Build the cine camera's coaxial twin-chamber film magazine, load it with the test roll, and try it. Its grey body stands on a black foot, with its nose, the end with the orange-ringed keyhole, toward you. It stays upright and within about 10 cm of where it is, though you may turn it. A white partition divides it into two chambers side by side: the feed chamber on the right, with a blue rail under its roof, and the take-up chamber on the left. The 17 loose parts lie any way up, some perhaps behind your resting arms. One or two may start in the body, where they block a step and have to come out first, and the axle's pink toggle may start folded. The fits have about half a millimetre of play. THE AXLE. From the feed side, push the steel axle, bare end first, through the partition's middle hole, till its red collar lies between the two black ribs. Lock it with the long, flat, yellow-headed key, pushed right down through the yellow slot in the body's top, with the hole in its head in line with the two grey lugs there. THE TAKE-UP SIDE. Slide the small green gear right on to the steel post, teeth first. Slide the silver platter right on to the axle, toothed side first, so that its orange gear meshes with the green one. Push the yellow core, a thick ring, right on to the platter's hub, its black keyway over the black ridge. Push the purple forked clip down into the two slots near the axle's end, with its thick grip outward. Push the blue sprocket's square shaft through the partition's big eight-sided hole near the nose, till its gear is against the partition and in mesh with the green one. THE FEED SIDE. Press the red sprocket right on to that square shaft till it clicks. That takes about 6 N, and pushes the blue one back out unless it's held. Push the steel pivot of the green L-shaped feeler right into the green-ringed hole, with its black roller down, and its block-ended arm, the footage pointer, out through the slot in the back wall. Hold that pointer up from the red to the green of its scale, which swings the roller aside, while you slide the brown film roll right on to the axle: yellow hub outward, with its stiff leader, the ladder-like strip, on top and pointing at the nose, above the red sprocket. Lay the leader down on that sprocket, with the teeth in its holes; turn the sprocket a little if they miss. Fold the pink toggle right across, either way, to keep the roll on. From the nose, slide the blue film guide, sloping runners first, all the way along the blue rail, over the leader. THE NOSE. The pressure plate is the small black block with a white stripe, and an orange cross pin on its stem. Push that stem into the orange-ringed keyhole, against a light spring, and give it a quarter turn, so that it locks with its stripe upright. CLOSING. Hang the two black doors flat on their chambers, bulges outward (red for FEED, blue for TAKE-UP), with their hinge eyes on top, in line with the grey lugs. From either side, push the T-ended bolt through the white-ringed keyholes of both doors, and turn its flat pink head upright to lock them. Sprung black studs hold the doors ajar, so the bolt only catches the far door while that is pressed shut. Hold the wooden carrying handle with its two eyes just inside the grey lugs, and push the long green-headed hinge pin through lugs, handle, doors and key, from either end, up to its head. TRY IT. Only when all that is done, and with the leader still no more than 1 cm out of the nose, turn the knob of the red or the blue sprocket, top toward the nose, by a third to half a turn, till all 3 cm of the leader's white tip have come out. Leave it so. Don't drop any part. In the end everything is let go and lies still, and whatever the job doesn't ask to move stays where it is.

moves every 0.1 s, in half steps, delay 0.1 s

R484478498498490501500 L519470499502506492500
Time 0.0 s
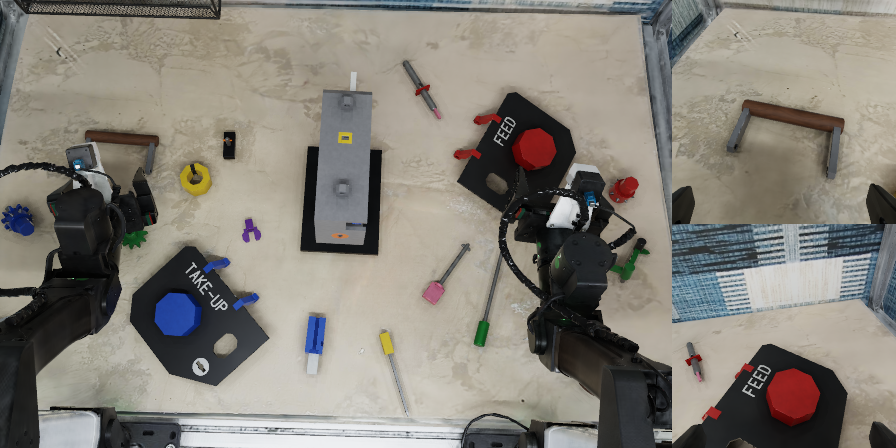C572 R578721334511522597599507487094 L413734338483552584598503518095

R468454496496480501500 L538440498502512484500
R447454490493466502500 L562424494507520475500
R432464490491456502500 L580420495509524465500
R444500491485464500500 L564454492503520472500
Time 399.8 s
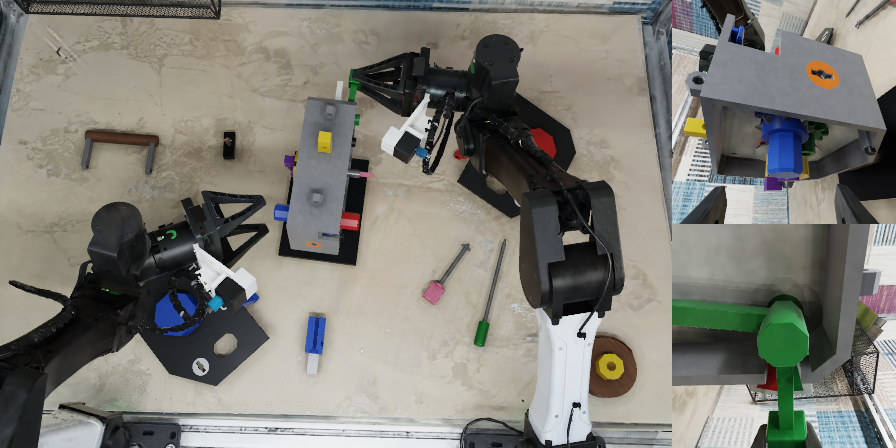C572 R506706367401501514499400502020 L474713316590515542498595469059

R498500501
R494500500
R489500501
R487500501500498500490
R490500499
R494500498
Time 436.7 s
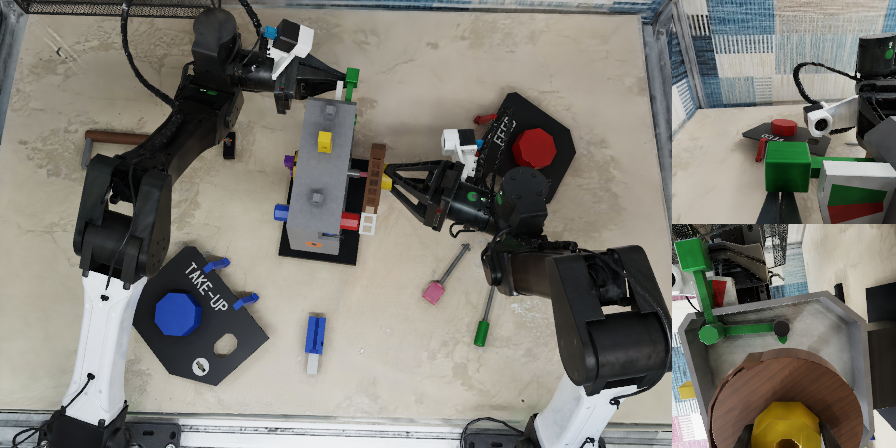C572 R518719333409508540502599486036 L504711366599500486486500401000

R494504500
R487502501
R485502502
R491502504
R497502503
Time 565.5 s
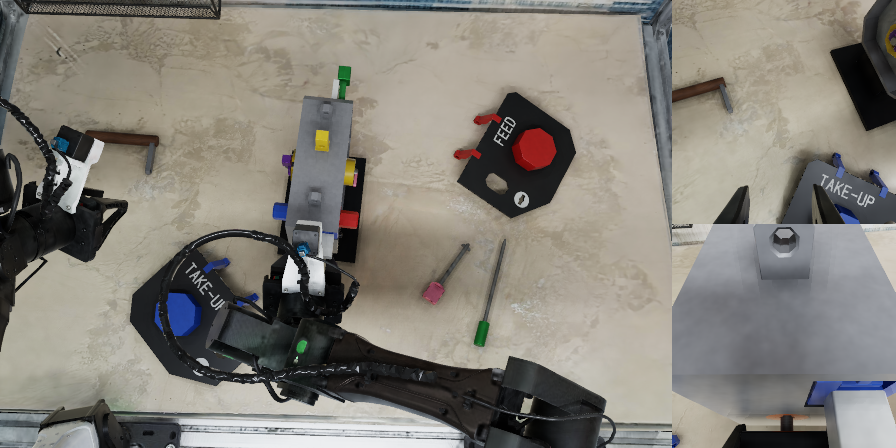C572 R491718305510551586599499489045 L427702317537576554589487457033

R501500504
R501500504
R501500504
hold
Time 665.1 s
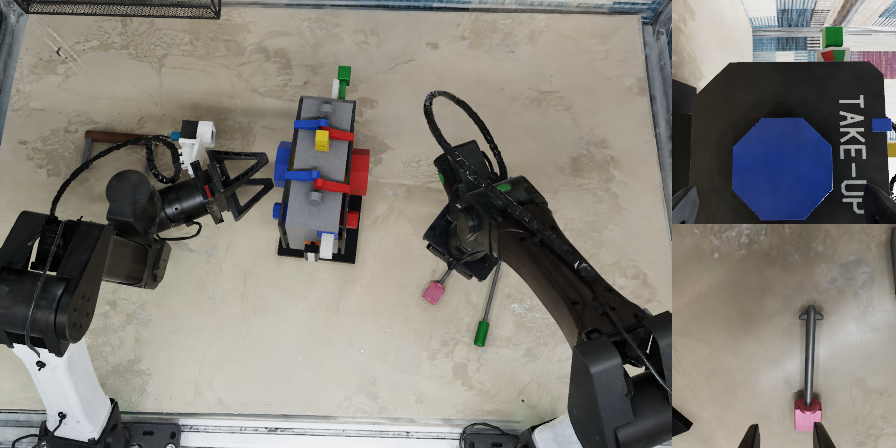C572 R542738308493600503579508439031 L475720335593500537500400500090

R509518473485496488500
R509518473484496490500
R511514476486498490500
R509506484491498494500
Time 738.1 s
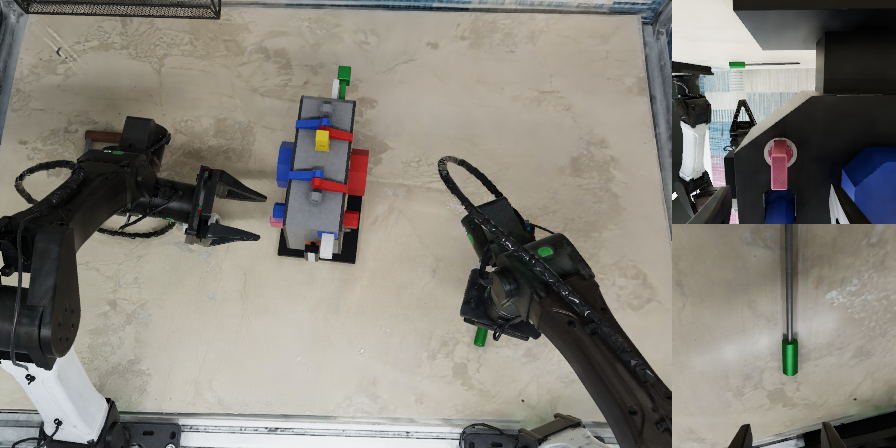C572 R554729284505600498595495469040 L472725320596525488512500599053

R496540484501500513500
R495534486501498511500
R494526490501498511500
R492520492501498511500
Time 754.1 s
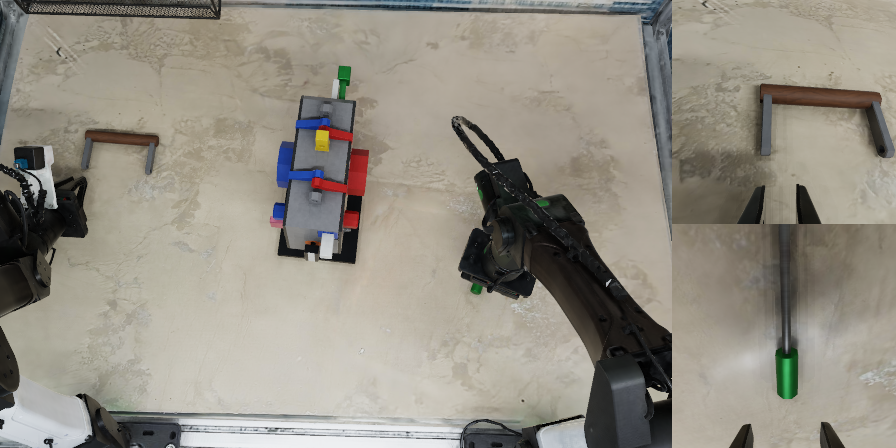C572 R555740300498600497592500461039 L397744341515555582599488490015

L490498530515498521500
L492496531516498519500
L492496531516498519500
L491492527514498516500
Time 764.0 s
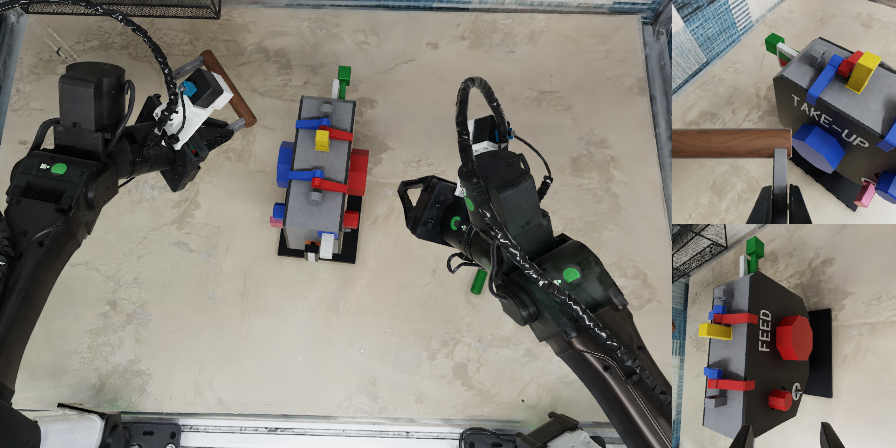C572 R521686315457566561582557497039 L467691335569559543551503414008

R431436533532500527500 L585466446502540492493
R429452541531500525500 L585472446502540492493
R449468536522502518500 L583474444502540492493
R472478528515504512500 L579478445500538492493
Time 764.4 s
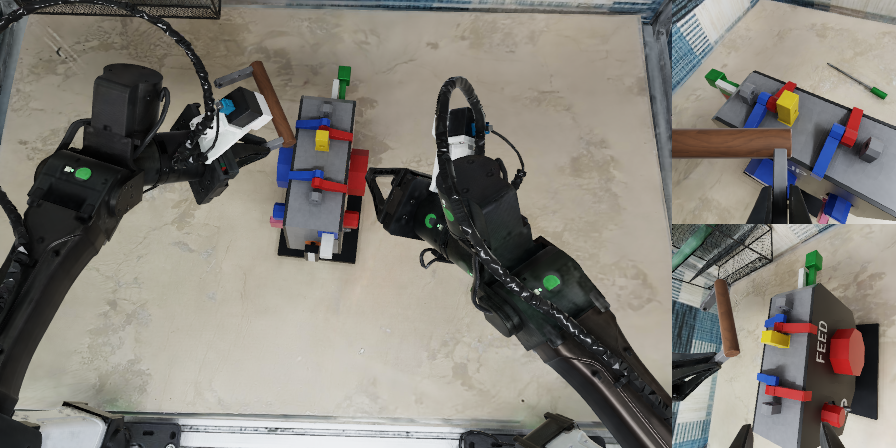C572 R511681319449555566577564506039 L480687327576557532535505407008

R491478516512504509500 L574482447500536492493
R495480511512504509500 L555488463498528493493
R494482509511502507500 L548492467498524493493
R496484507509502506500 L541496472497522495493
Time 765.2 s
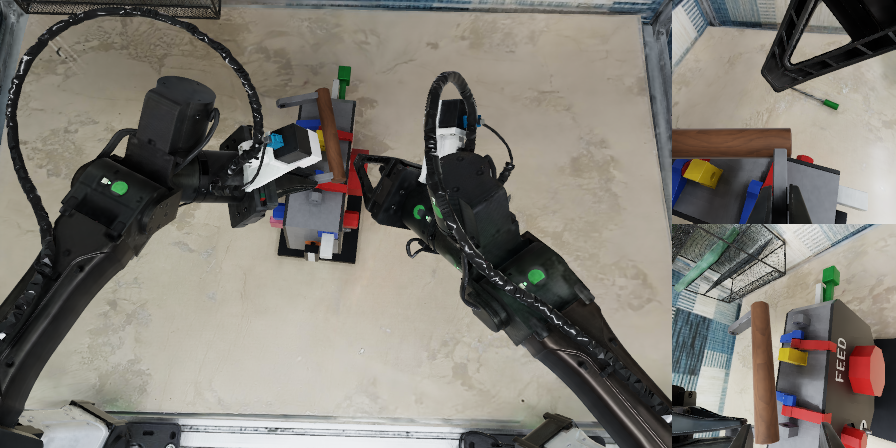C572 R509679321449550570574566507039 L492684317582554517517506402008

R501496498 L527498483495516495493
R501496496 L527498483495516495493
R501496496 L526498482497516497493
R501496496 L525498484497514497493
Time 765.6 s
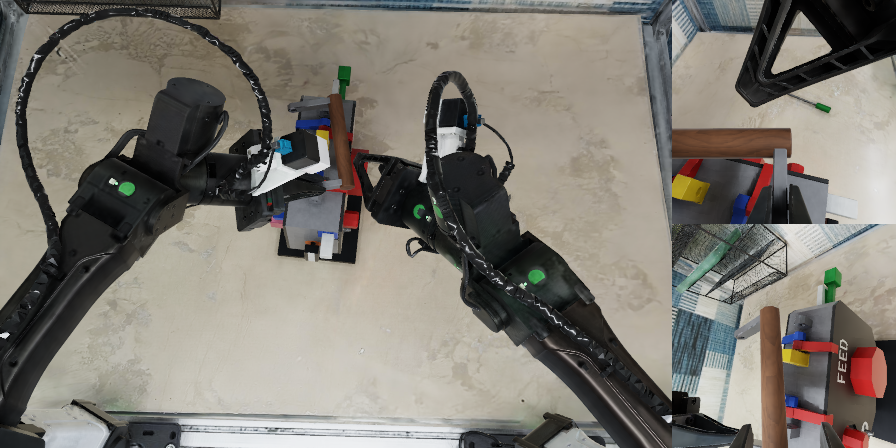C572 R510678321448550570574567508039 L495683315583554514513505401008

L520498489497512497493
L517500492497510497493
L514500495497510497493
L513500497497508497493
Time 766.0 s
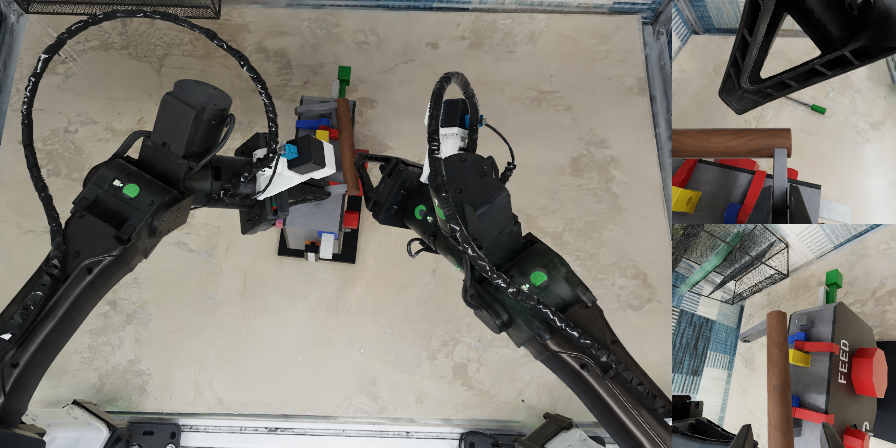C572 R510678321448549570574567508039 L496683314583554512511506401008

L513500497497508495493
L513502497495508497493
L511500497497508497493
L507500496499506498493
L503498495
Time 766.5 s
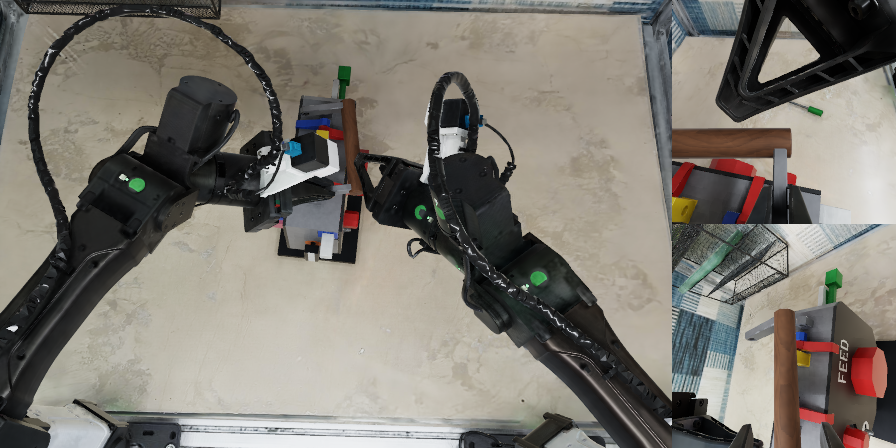C572 R510678321448549570574567508039 L497683314584553509508504400008

L501498496
hold
hold
hold
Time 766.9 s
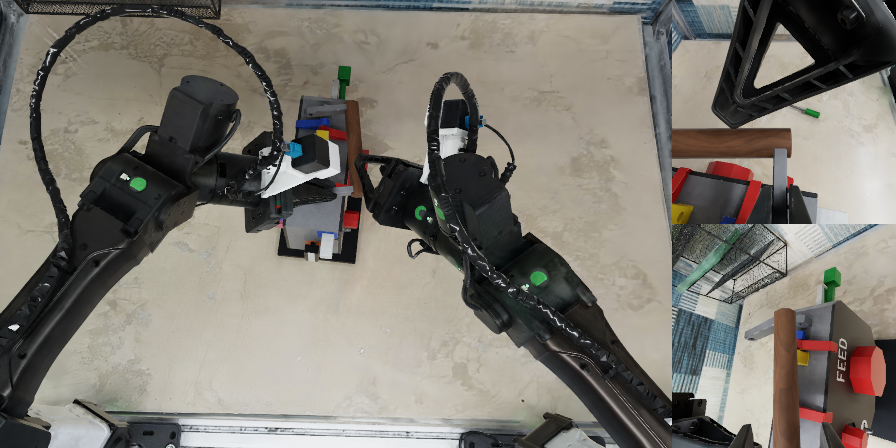C572 R510678321449550570574566507039 L497683313585552508507504400008

R490506514501500496500
R485512525502502492500
R482514530500502492500
R481516534502502492500
R485512533503502495500
R488508530505502495500
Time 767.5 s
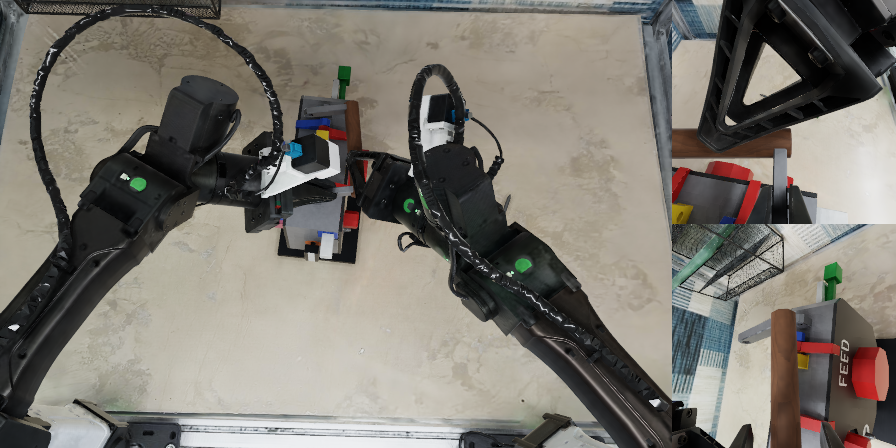C572 R507682323450553568576565506039 L497683313585552508507504400008

R486502529507502498500
R488498528509502498500
R488496528509502498500
R488498528509502498500
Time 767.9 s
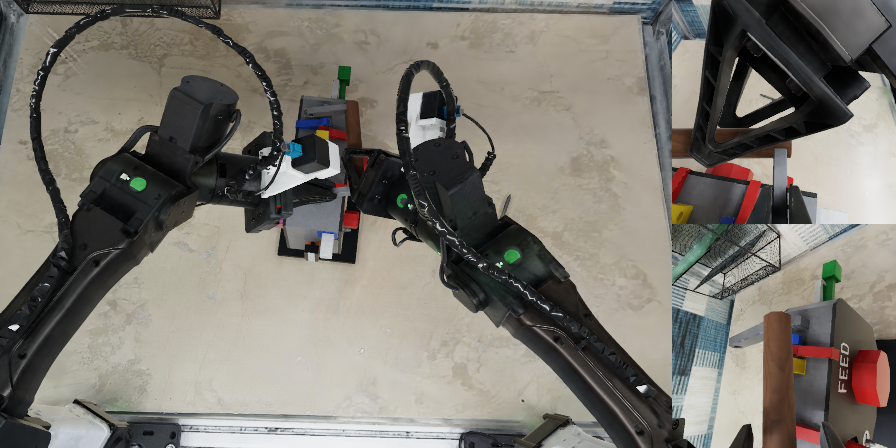C572 R506683325450553568576564506039 L497683313585552508507504400008

R486500527507502498500
R489498526506502500500
R492496523506502500500
R495492519506502500500
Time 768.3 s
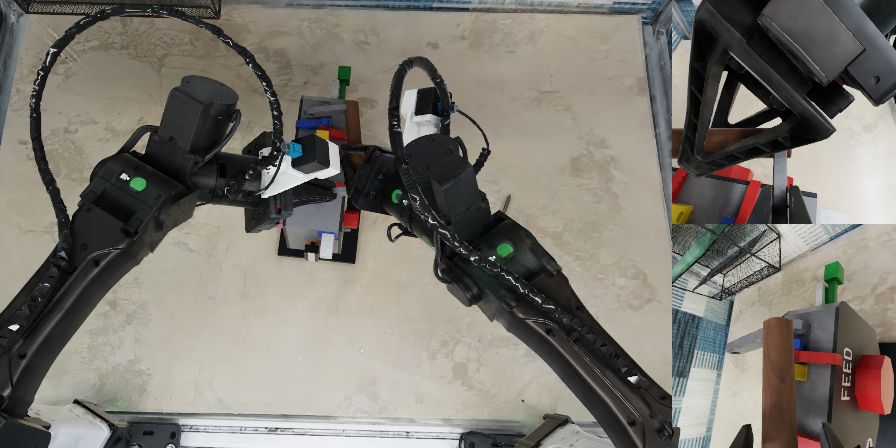C572 R505684327450554568577564506039 L497683313585552508507504400008

R495492517506502500500
R495494517506502500500
R495494517507502498500
R498496514507502498500
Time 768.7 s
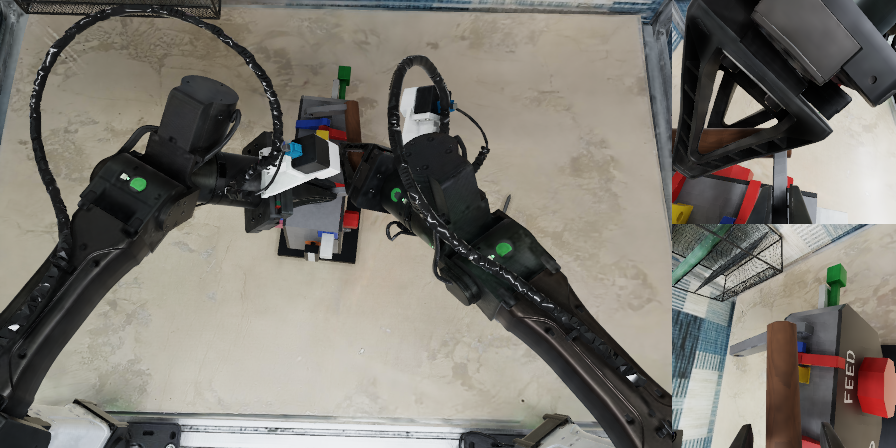C572 R504684328450553569576564507039 L497683313585552508507504400008

R499496510
R501496504
hold
hold
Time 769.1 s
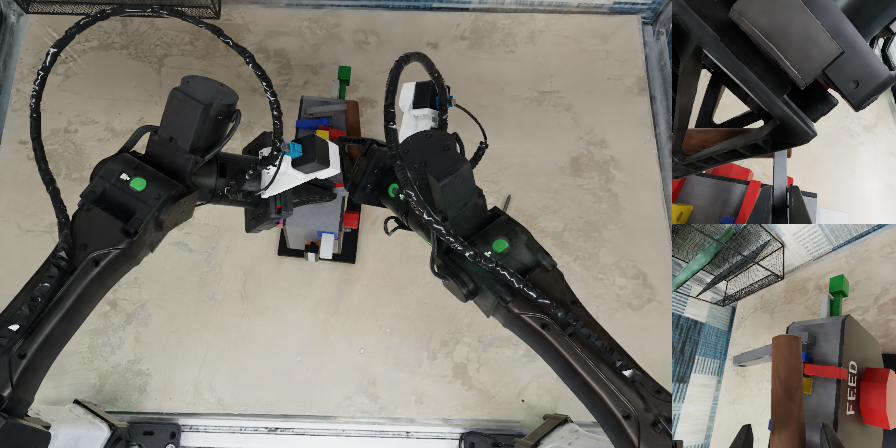C572 R504683329451551570577563508039 L497683313585552508507504400008

hold
hold
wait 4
R500502500498500499460
R500502500498500499460
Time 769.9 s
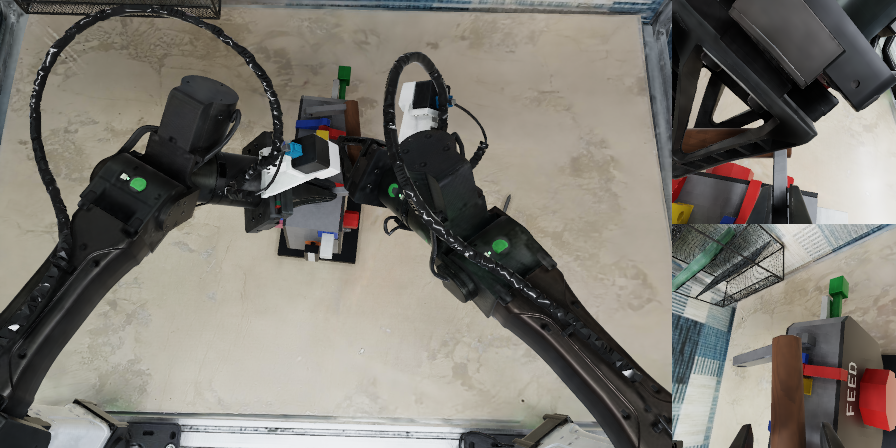C572 R505683329451551571577563508017 L497683313585552508507504400008

R499502498498500499483
R499502498498500501483
R499502498498500501483
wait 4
L500500500500500500514
L500500500500500500514
L500500500500500500512
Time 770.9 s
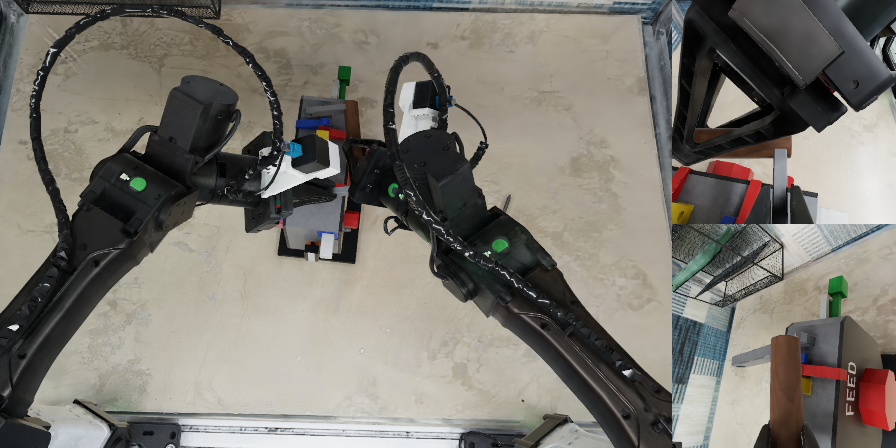C572 R504683329451552570577563507017 L497683313585552508507504400020

hold
R501496502
R501496502
R501496502 L485494500
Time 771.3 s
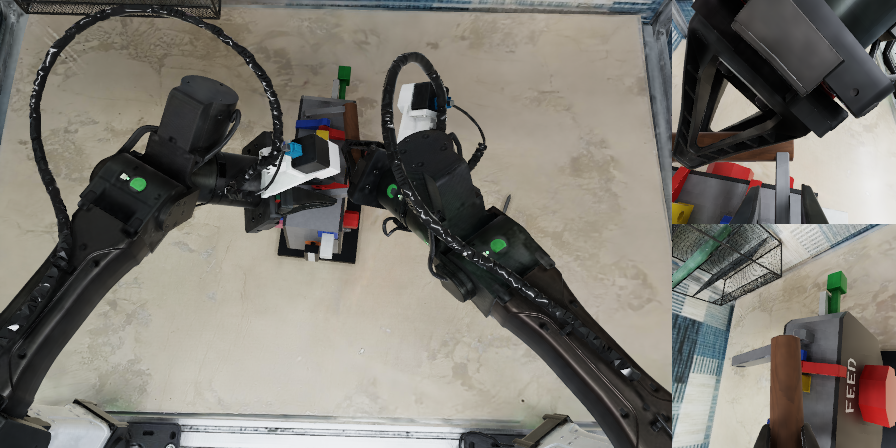C572 R504684329451552570577563507017 L497683313585552508507504400020

R501496502 L473486501
R501496502 L473486499
R501496502 L469478500
R501496502 L469472494
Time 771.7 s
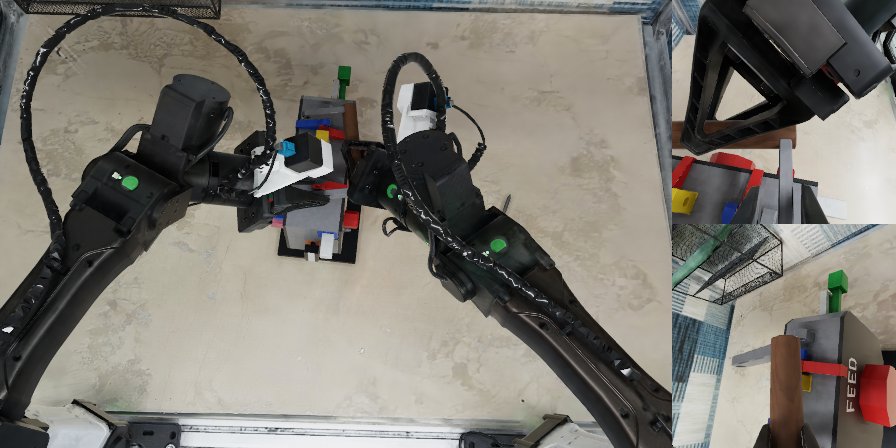C572 R504684328451552570577564507017 L494682314584554509509504400020

R501496502 L463470492
R501496502 L459468489
L472476490
L486484490
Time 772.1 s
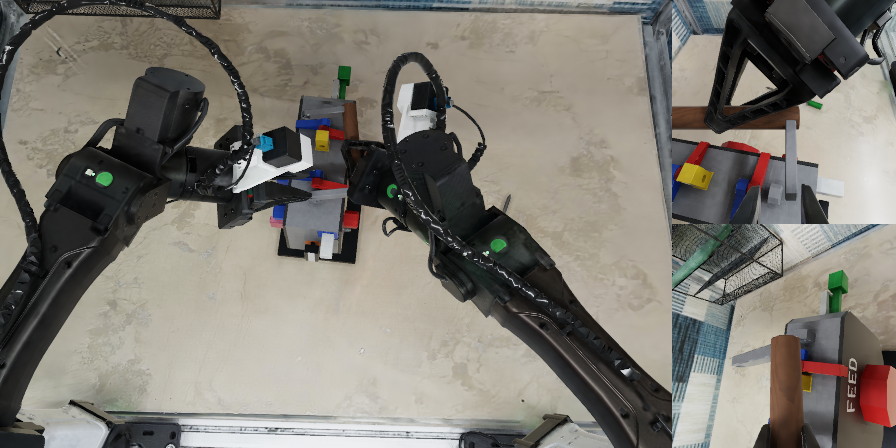C572 R504684329451552570577564507017 L489679314584554511509505401020

L496492491497504497500
L498494493
L499492496
L499492496
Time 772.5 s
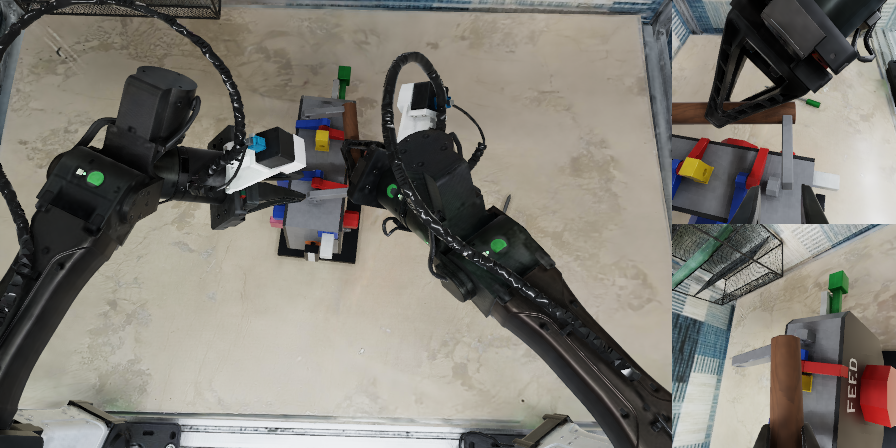C572 R504684329451552570577564507017 L488679313584554509509504400020

L499492498
L498494499
L498496499
hold
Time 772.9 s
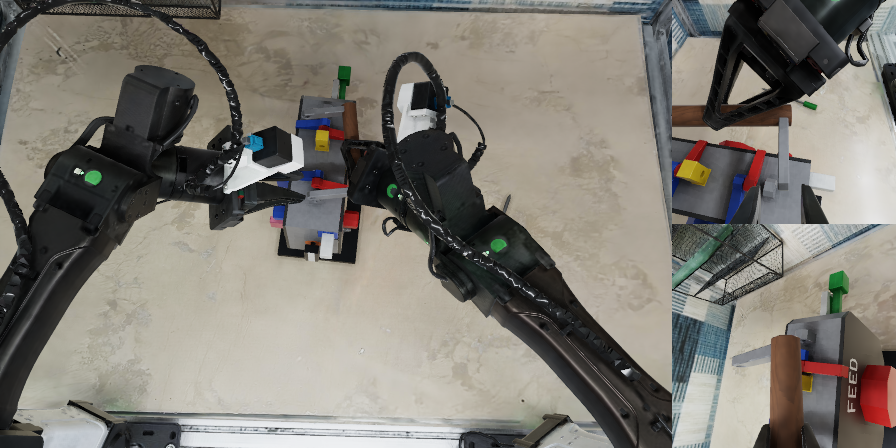C572 R504683329450552570577564507017 L488678312585553508508503400020

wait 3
R527500515502508499490 L518510496496496507500
R551500532502514499490 L535520493490490514500
R574498547500522500490 L550532491486484521500
R563500535500518500490 L543536495487484519500
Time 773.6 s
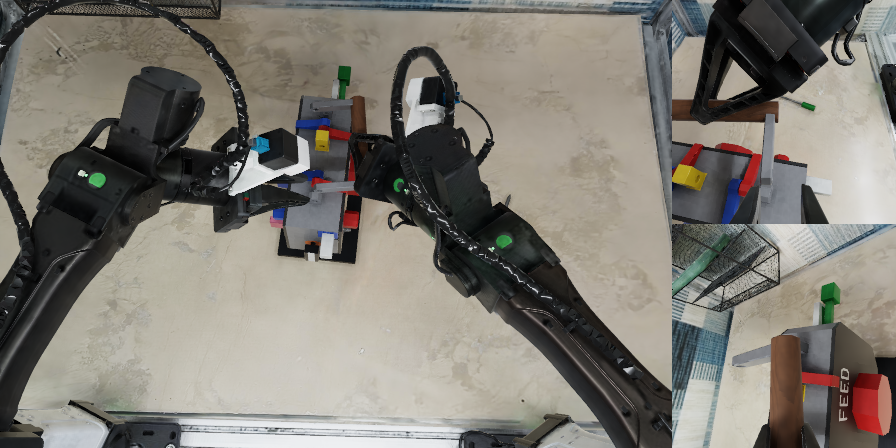C572 R510683333455551573577564503017 L492677310583555507508502400020

R560500531500518500490 L543546503484476523500
R565500530500518500490 L545554508483472526500
R576498535500522500490 L556558509482468528500
R588498536500524500490 L562556500486464529500
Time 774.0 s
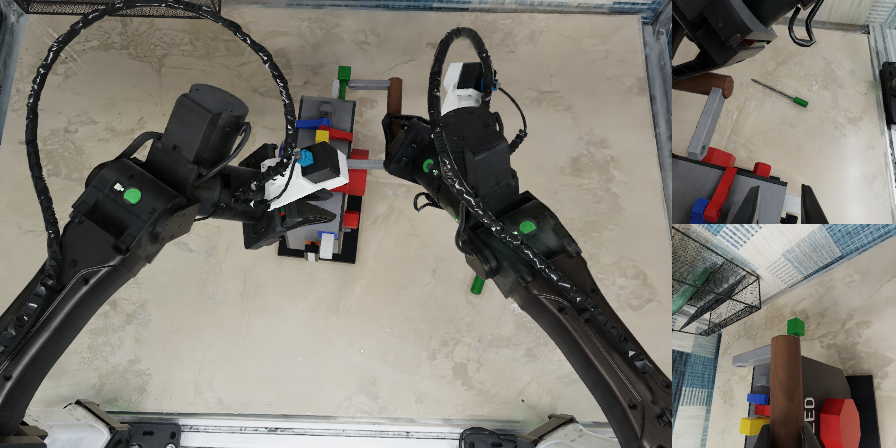C572 R520683339463551577577564495017 L500681306577563508514496401020

R587498532500524500490 L558556499488460530500
R583496529499522502490 L556552499490458528500
R584496525499522502490 L559552503494454523500
R586494521501522502490 L559556505498450522500
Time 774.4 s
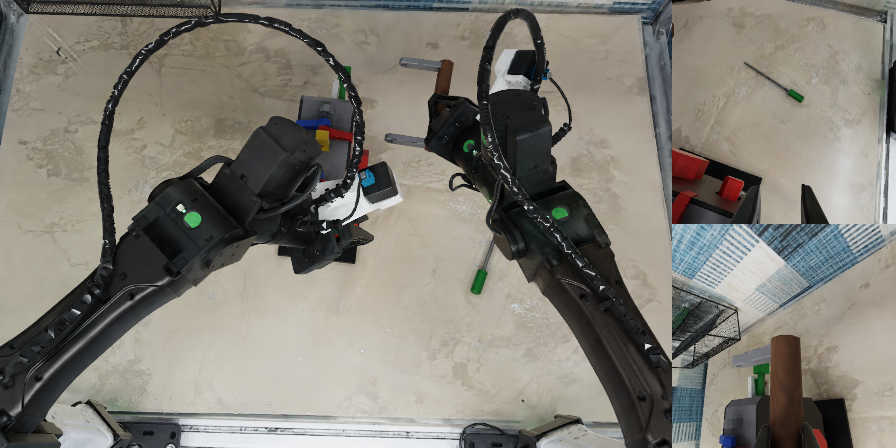C572 R535683345474551582576564485017 L510687301568572513526493404020

R586494519502522501490 L561558506501450521500
R587494515502522501490 L564554509504448516516
R588494513502524501490 L567552512510446511516
R589494509502524501490 L567552512512446507508
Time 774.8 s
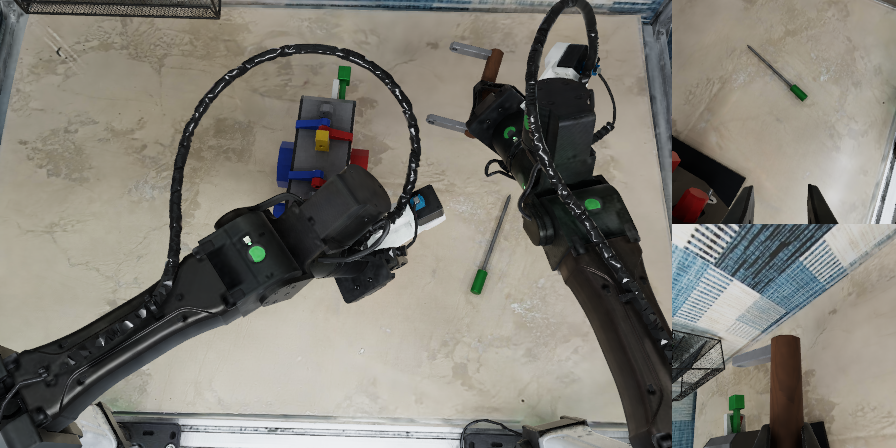C572 R549683349484551585573564475017 L520694297557579523543495410036

R590492505502524501490 L569556512514446504500
R593492502502524501490 L569560514517446498500
R593492500502524501490 L568562516518448496500
R592492496502524501490 L566566516520450493500
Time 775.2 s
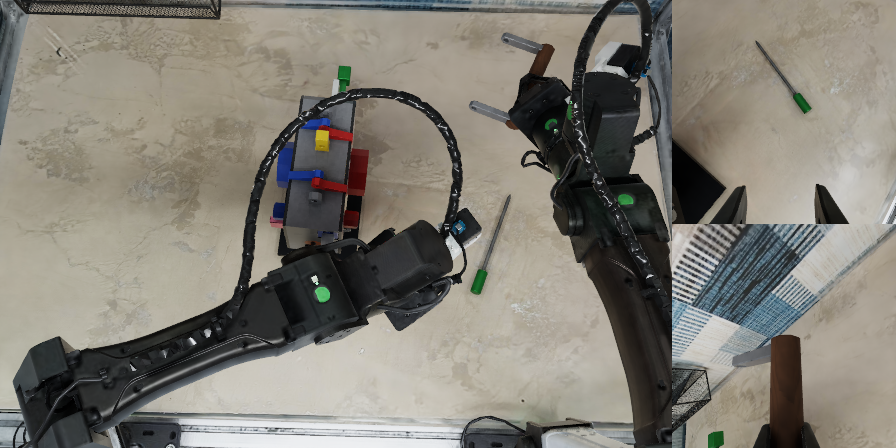C572 R564683351496551586569564466017 L531702294550579536558500419036

R589490493502524501490 L562574515521450491500
R589490491502522501490 L560574514522450489500
R558490491502516501490 L540556515519460491500
R529490491502508501490 L534562513519462491500
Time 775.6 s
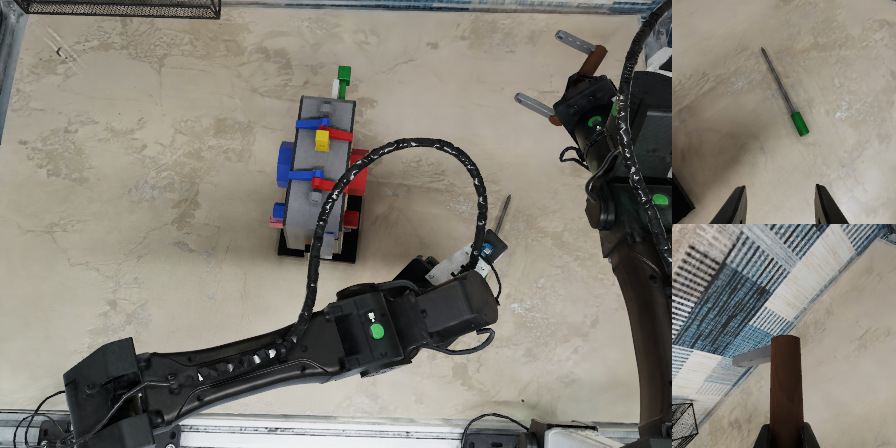C572 R579683350507551586564564457017 L540713292545575548571503429036

R504490493 L532568513520462489500
R500490494 L535588507522460487500
R500490494 L524584502518468494500
R500490494 L517588498519468493500
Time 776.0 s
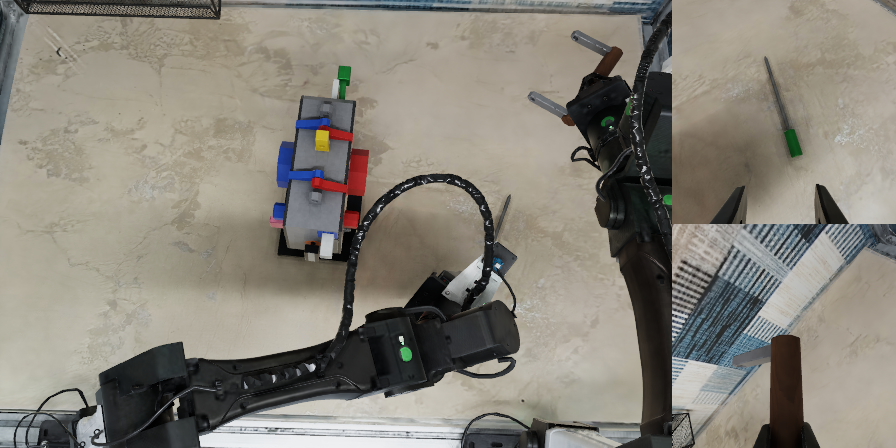C572 R580683350508551586564564456017 L546721291543569558579503439036

R500490494 L516580500520464487500
R500492494 L517584498523464485500
R499496496 L511582497520468489500
L503576503517472492500
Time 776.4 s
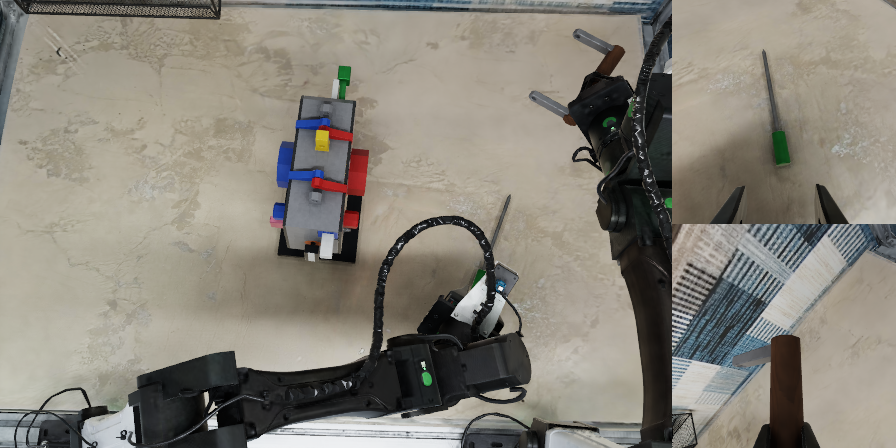C572 R580681350508550587564564458017 L551731289540563566585501447036

R500506500 L498560514517474492500
R500506500 L497554518517478492500
R500506500 L496552515516480496500
R500506500 L495548511513482497500
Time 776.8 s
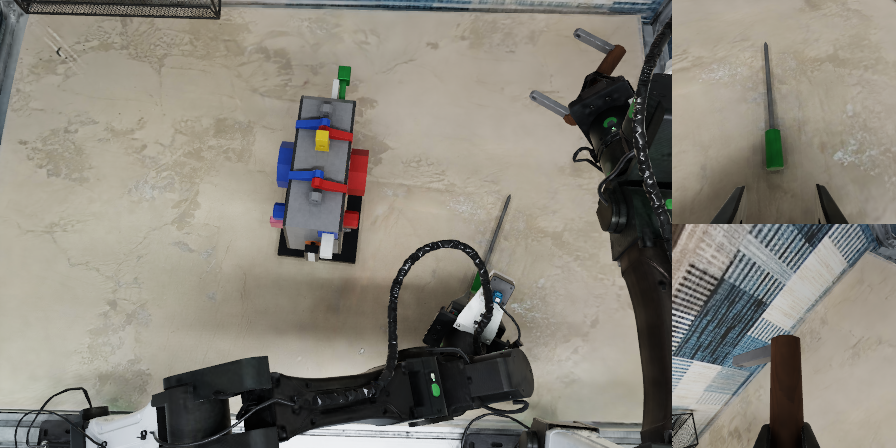C572 R580681350508549587564564458017 L553736291539559571588498453036

R500506500 L492548508513484499500
R500504500 L494544507513486499500
R500504500 L495540505513486499500
R500504500 L495540505511486499500
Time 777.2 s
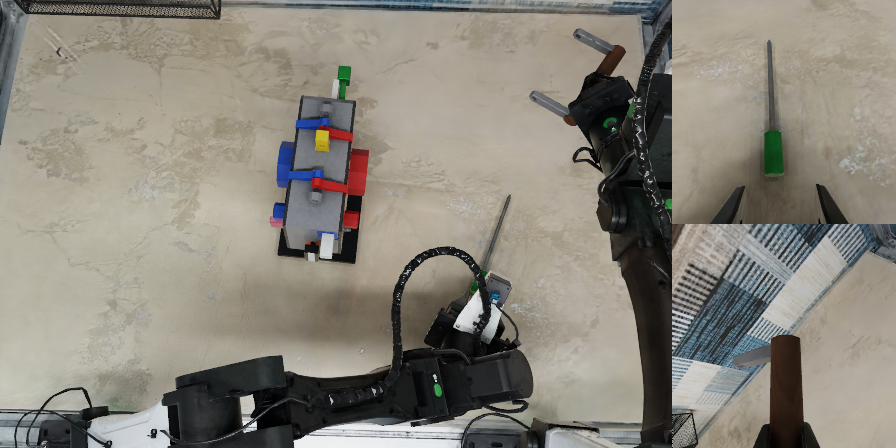C572 R580681350508550586564564457017 L553740292537557573590498456036

L493538502511488499500
L493530502510488501500
L491524502510490501500
L490524499510490503500
